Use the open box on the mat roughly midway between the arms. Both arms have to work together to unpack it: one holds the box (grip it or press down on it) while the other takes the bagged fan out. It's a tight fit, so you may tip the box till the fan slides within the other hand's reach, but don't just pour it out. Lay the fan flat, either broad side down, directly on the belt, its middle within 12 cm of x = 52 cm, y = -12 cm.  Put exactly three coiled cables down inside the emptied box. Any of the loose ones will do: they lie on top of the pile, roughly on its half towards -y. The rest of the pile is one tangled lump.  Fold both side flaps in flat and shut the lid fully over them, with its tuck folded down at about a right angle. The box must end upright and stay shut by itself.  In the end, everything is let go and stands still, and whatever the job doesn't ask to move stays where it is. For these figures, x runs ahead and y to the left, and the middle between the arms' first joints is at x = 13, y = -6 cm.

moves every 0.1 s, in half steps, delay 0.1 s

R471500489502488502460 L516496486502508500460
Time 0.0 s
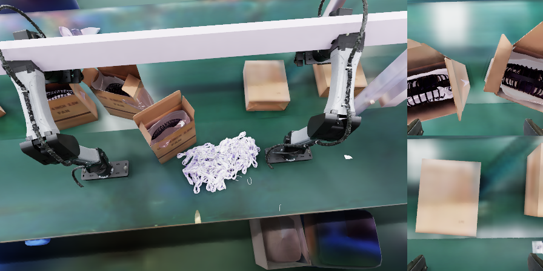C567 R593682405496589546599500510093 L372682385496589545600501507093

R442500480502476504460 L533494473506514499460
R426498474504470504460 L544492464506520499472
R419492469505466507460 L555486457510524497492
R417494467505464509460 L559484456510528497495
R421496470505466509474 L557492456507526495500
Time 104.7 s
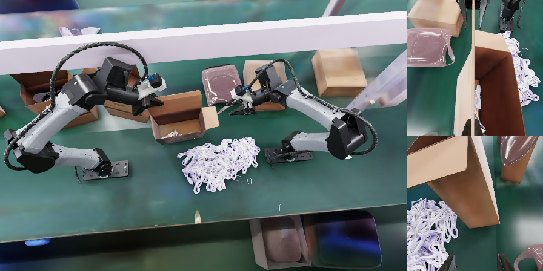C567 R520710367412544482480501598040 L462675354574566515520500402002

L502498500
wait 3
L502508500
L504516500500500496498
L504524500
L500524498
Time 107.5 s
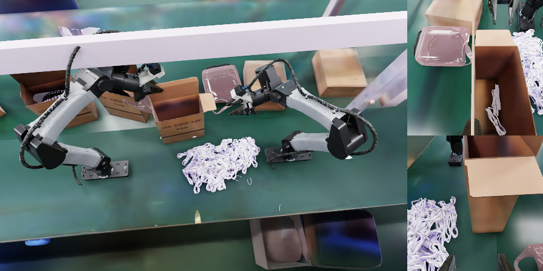C567 R520710367412545482480501598040 L459683372574564519523501403002

L503504492494506499498
L501504492494506499498
L501504494494506499498
L503504494496506500498
L501504494
L501504494
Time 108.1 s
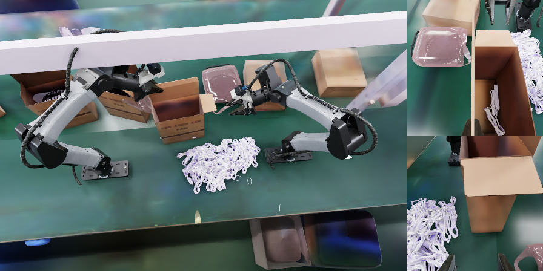C567 R520710367412545482480501598040 L459683372575564516520500402002

L500504496
L498504496
L498504498
L498504498
L498504498
L498504498
L498504498
R470504497500500502460 L498504498496498502526
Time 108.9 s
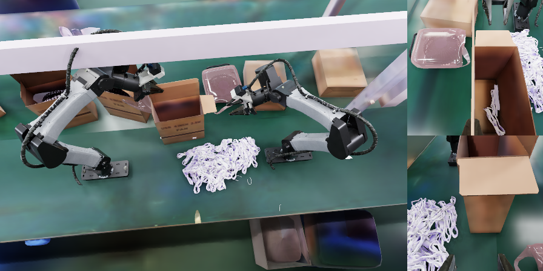C567 R520710367412545482480501598040 L459683372576564515519501402002

R441508492499500506460 L498504498496498502526
R440508494499500506481 L498504500498498502518
R437502504499504506500 L468492501504496500500
R433490509501508506500 L440484498506498497500
R439488510503506506500 L434482495506498497500
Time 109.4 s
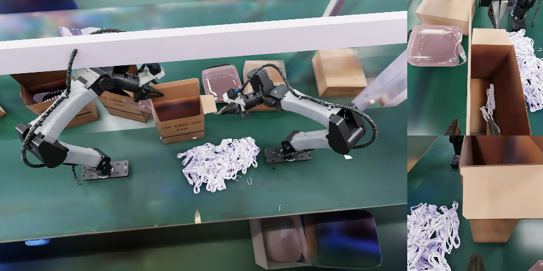C567 R511713364413544479478503598000 L456684372576564514521496402027

R443470508503506506500 L428482474509502491500
R448450515505508507500 L428492458507506489500
R452442513505506509500 L436502459507508489500
R467436513505504509500 L449512446510508483500
R481438512502504504500 L463524430510510477500
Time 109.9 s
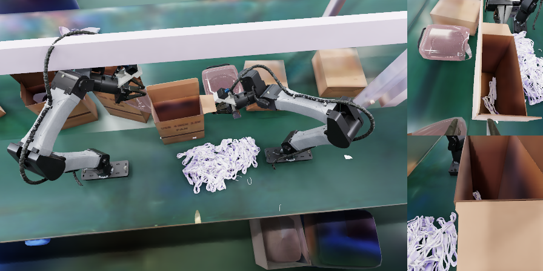C567 R503708364412543480479502598000 L442681368580557518524497403027

R487438511 L467530426511508473500
R479428504 L504528444515508473500
R470428497 L538534462517508476500
R451436491 L570526489514506485500
R437454491 L583504517511498489500
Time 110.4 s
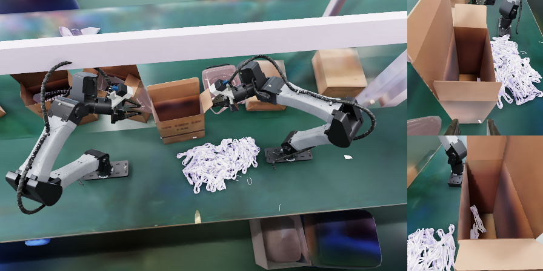C567 R498694364411541481479499598000 L443691352588545512516494402027

R428482493499504494500 L584490541514490497500
R426496494499506492500 L581502553512484503500
R438514500501508490500 L561524549509482507500
R451524505503508492500 L544532543511482507500
R467532509503508494500 L523540535512482505500
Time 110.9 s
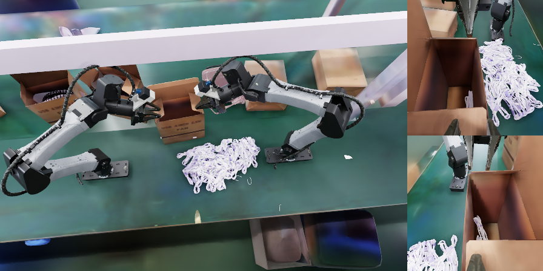C567 R487696360414547480478502598000 L458695355587548509514493401027

R475534511504506498500 L513544526514486503500
R481520510504504502500 L505532525512488501500
R485514507 L504516523512490501500
R502480516 L478492518508492503500
R520452524 L456474516508492503500
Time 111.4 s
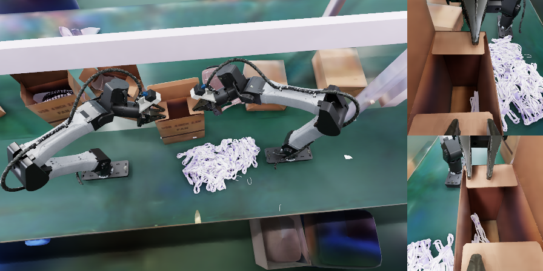C567 R486699361415548482480501598000 L460699356587548513517496402027

R534426538 L438456514506494503500
R543404547 L431440509508496501500
R543406547504496502500 L440440512511502493500
R540426538502492498500 L452458515509506491500
R533448530500490496500 L464474516507508489500
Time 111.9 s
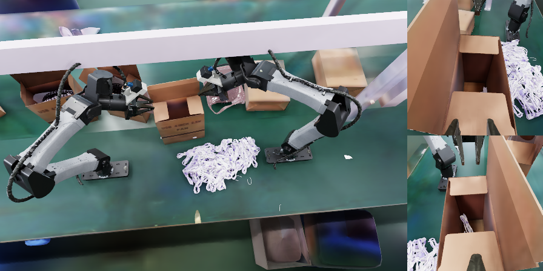C567 R493683372413548487485499599000 L448690362587546520524496403027

R519478514497490494500 L481480506507510491500
R513492511495490493500 L491480507509510489500
R511492511494492495500 L493478511511508489500
R510480517498494498500 L492478521513504489500
R508478515500494500500 L494478521513502489500
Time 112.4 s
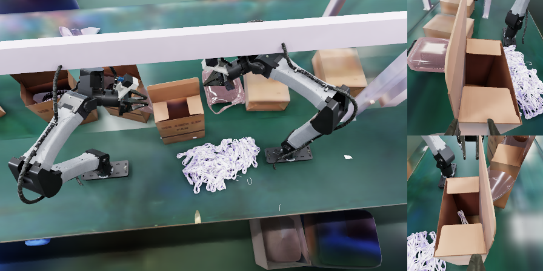C567 R496680377415551485483501599000 L444689365590541516522491403027

R505480511500494500500 L496476520515504490500
R505484511498494500500 L496478518515502492500
R503486510498494500500 L496482520515502492500
R503486510498494502500 L496482518515502492500
R503486510500494502500 L494484519515502493500
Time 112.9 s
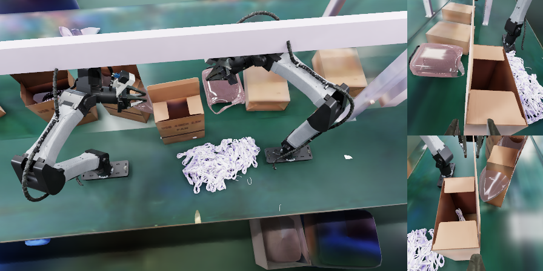C567 R498677380416552484482501598000 L443687368592535516521491403027

R499488506 L497488514513500495500
R498490504 L499490510512500497500
R496492500 L499490506514500499500
R494494501 L499492506512500499500
R494492501 L497494506510500499500
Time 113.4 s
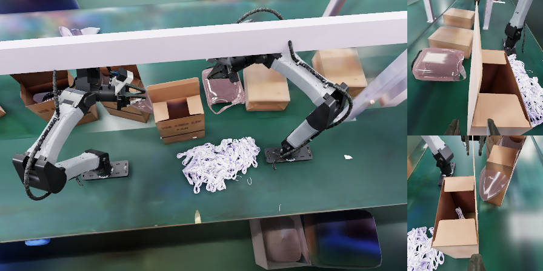C567 R499676380416552484482501598000 L443686369593533516520492402027

R494492503 L497494506510500499500
R494494501 L498496504510500501500
R498496502 L498498502508500501500
hold
hold
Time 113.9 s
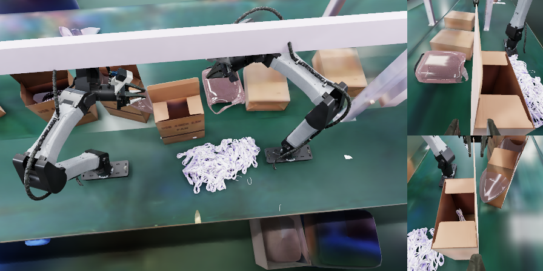C567 R498675381416551482480501598000 L443685369593532517520496402027

hold
hold
L500504500
L500504500
R486496517 L506508501506498499521
R472492533500498502500 L514510501512500497521
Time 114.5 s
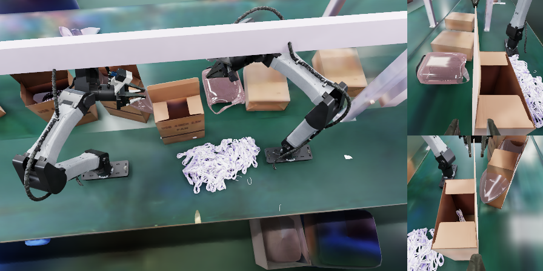C567 R498675381416551482480501598000 L443685369593531518520498402037

R460492540500496504500 L525510507510498497511
R458496534 L535504514508498499500
R472498515 L528500517
R472494501 L528504519
R471494489 L526510519498494500500
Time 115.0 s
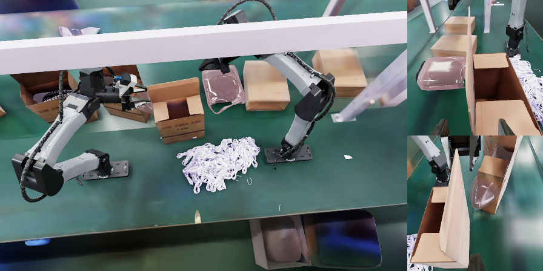C567 R491674389415550482479500598000 L447686370594529519518504402047

R467494489 L529514515496496502500
R473500491 L521510514496494502500
R476500499 L519506512496494500500
R477500504 L517506510
R474498501 L517508508
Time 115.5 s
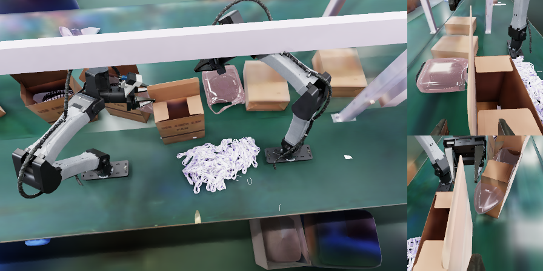C567 R487673386416549479477502597000 L451688370594529519519504402047

R472498501 L517508508
R472498501504504500500 L517508508
R474498503504504500500 L517508508
R479498504504506500500 L513508507
R485498507504506500500 L509508507
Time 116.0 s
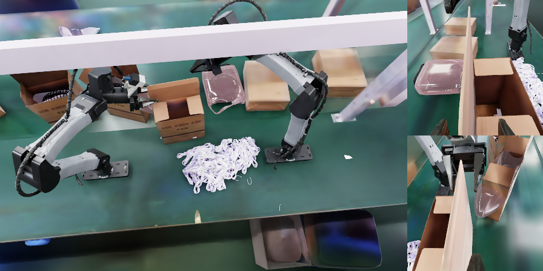C567 R483673385416549479476502597000 L454688370594528519519504402047

R489498507504506500500 L507508507
R491498507 L505506507
R491498505 L505506507
R491498505 L505506507
R492498503 L506506505
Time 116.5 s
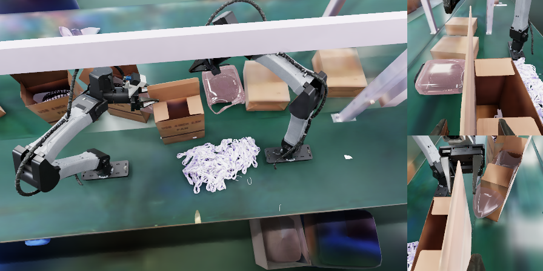C567 R483673386415550480478501597000 L454689371594529520520503402047

R496500504 L504502502
hold
hold
hold
hold
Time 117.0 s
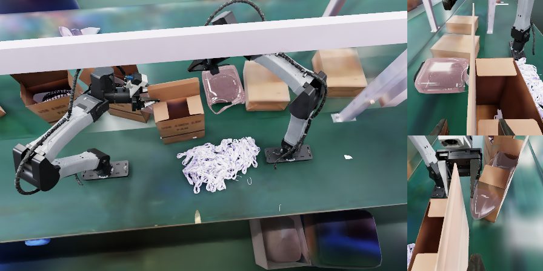C567 R482673386415549482479499598000 L455689371593529520521502402047

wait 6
L500500500502502500460
L500500500502500500460
L500500500500500500472
L500498500500500500493
hold
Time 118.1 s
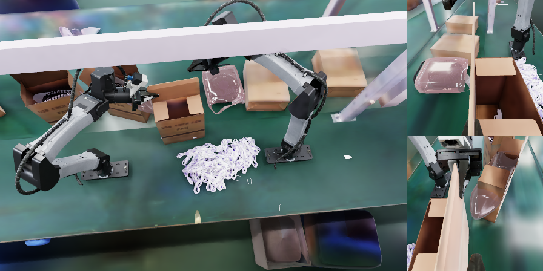C567 R482673386415550482479500598000 L455689371593530520521502402002

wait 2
R501500490
R504502480
R508498467
R511486457
R511472455505500507500
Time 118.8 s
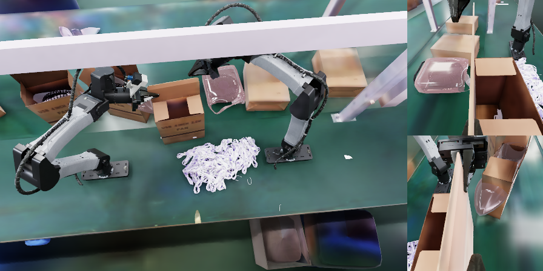C567 R483677382417552479478503597000 L455689371593530520521502402002

R510470461507502509500
R507474469505504507500
R504480476504502504500
R504482478
R506488485
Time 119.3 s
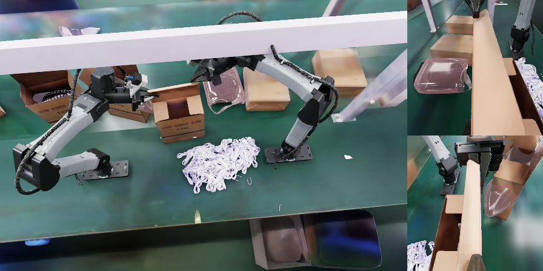C567 R484675376416551479477501597000 L455689371593529520520502402002

R506492485504504504500
R506492481
R506490481
R503484488504502504500
R502482496504504504500
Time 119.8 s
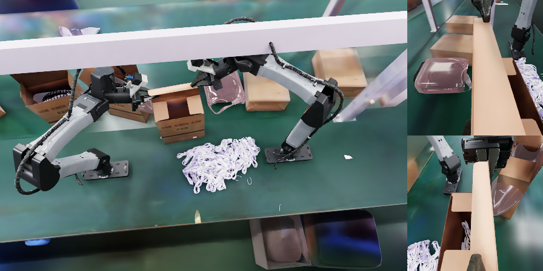C567 R485677372416551479477502597000 L455689371593530520520502402002

R500482500504504504500
R500482500504504504500
R500482498504502504500
R502482498504502504500
R502482498504502504500
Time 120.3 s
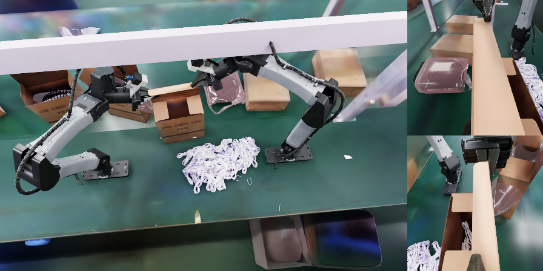C567 R485677373416551480478502597000 L455689371593530520521502402002

R502486498
R500492500
hold
hold
hold
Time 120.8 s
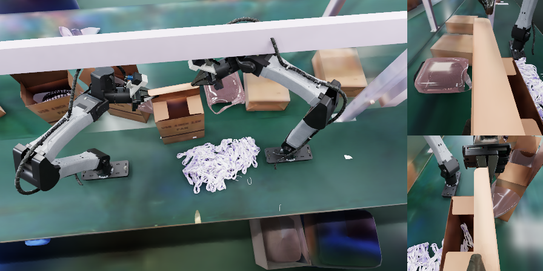C567 R485675372415549482479500598000 L455689371593530520521502402002

R498508504
R495514506
R495514506
R497518506
R498520504
R500520504
R500518504
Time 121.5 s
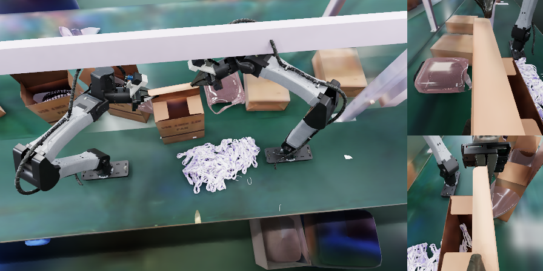C567 R485677373415550482479500598000 L455689371593530520521502402002

R500510504
R500508504
R500506502
R502508502
R502508502
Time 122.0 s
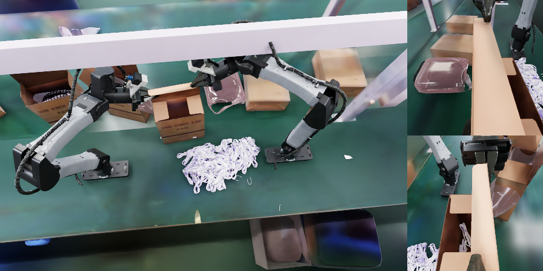C567 R485677373415549482479499598000 L455689371593530520521502402002

R502508502
R502504502
hold
hold
R500506498
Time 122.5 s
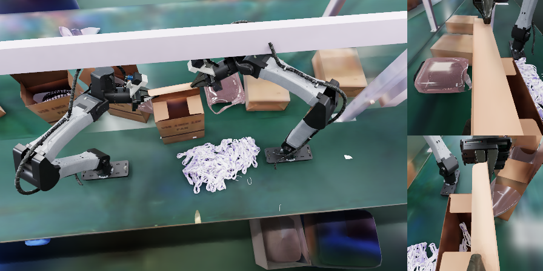C567 R485678373415550482479500598000 L455689371593530520521502402002

R500510498
R500508498
hold
hold
hold
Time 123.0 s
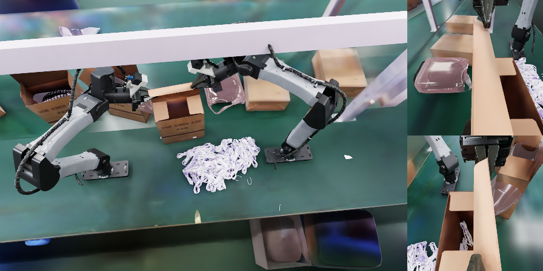C567 R485679373416550481479501598000 L455689371593530520521502402002

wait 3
R524494504
R549492509
R561502510
R560518504
R537544494498494498500
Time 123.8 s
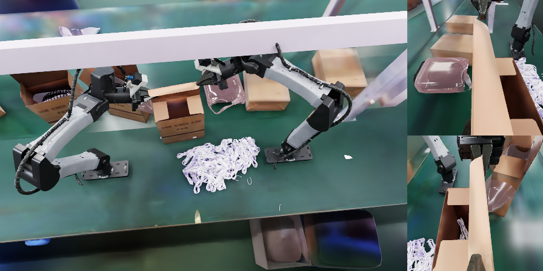C567 R492678375414548484480498598000 L455689371593530520521502402002

R515558492496494496500
R502554496
R486530499
R478510498
R472504499
